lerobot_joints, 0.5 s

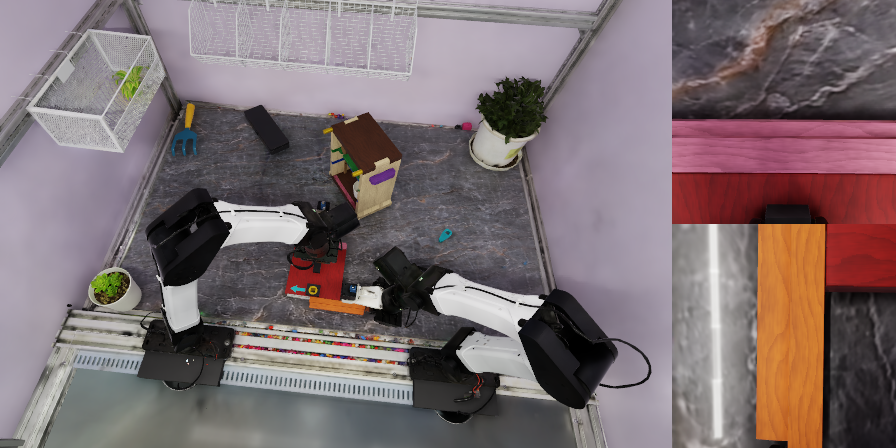R joints 48 70 24 -26 -18 -38, 111 -108 15, -1 43 -90, 100 -3 -2, 0. L joints -53 107 67 -40 -12 -50, 244 32 27, 25 -1 -97, -4 -100 0, 18. Camera -160 -30 888, 50 3 -87, 10 -100 2
{"right_j1.pos": 48.0, "right_j2.pos": 69.5, "right_j3.pos": 24.1, "right_j4.pos": -26.0, "right_j5.pos": -17.9, "right_j6.pos": -37.8, "right_grip.pos": 0, "left_j1.pos": -53.2, "left_j2.pos": 107.1, "left_j3.pos": 66.8, "left_j4.pos": -40.1, "left_j5.pos": -12.4, "left_j6.pos": -50.1, "left_grip.pos": 20}

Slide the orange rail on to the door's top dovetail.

{"right_j1.pos": 51.0, "right_j2.pos": 72.1, "right_j3.pos": 25.5, "right_j4.pos": -22.4, "right_j5.pos": -16.2, "right_j6.pos": -34.1, "right_grip.pos": 0, "left_j1.pos": -53.2, "left_j2.pos": 107.2, "left_j3.pos": 66.2, "left_j4.pos": -39.8, "left_j5.pos": -12.7, "left_j6.pos": -50.1, "left_grip.pos": 0}
